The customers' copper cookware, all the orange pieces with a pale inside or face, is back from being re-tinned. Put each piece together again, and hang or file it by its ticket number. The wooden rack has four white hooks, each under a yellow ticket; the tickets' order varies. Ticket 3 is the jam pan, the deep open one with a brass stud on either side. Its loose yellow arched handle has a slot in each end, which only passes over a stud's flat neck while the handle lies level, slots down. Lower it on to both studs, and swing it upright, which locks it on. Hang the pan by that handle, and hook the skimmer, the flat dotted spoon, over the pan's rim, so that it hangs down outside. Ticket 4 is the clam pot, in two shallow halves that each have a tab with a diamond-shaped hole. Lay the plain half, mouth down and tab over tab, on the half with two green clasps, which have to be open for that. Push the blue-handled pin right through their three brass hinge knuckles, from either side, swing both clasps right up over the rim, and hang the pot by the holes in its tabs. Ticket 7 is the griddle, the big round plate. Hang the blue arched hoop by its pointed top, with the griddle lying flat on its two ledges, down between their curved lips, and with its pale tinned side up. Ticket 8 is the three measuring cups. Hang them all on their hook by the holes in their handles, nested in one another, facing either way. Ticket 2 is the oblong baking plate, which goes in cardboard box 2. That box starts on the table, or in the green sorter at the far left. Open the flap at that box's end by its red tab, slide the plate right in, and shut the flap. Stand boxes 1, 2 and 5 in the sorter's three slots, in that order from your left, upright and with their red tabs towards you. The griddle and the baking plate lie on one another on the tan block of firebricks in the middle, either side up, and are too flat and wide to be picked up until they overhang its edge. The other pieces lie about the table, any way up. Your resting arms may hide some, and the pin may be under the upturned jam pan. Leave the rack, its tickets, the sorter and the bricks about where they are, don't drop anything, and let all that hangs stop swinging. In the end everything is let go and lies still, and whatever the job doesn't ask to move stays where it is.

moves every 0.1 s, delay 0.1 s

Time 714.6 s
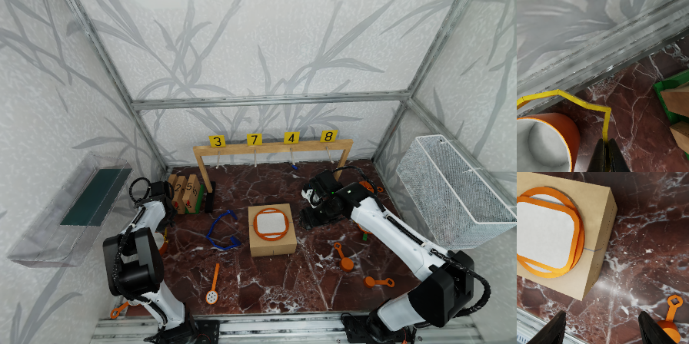C549 R541677340472594517592522532063 L394699354456588518542502591005

L499494505
L500499503
hold
L500502501
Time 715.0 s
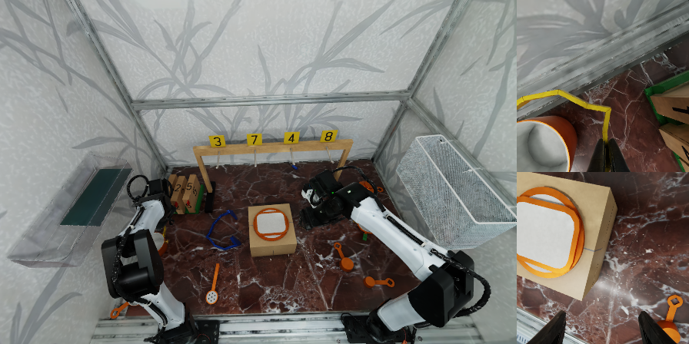C549 R541677340472594517592522532063 L394698355455587520542501591005

hold
L500502501
L500502501
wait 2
L501502500
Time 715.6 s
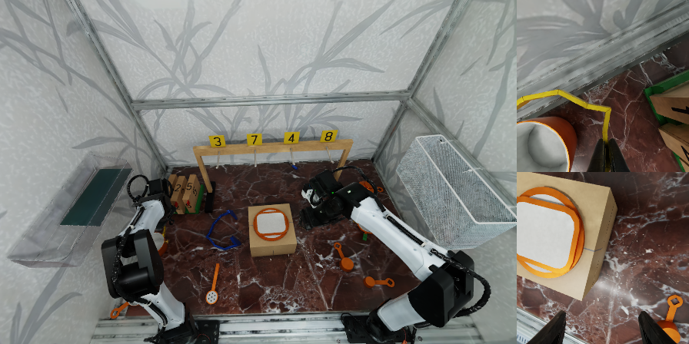C549 R541677340472594517592522532063 L393698355455587520542501591005

L501502500
L501502500
L501498495
L502493490
L503489485
L504486481499500501495
L504496483
L503506486496500500495
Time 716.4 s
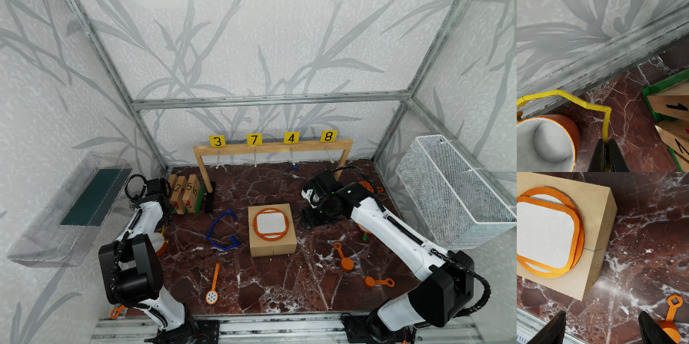C549 R541677340472594517592522532063 L394693353455586523542498591005

L502514489496500500495
L501513492496500500495
L501513494
L500512496
